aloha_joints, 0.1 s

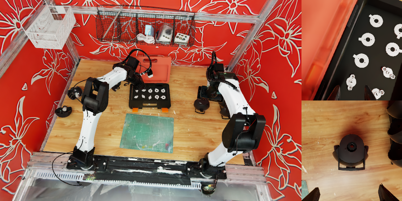R joints 2 94 82 -64 4 8, 349 -306 164, 24 -6 -97, -14 -99 3, 75. L joints -21 134 109 -40 21 39, 489 58 59, 23 -48 -85, -90 -44 0, 32. Camera -153 -9 897, 54 1 -84, 6 -100 2
[-0.365, 2.339, 1.894, -0.701, 0.371, 0.684, 0.33, 0.033, 1.639, 1.425, -1.112, 0.061, 0.146, 0.78]

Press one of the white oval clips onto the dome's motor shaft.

[-0.365, 2.339, 1.894, -0.701, 0.371, 0.684, 0.34, 0.031, 1.643, 1.379, -1.108, 0.066, 0.180, 0.79]
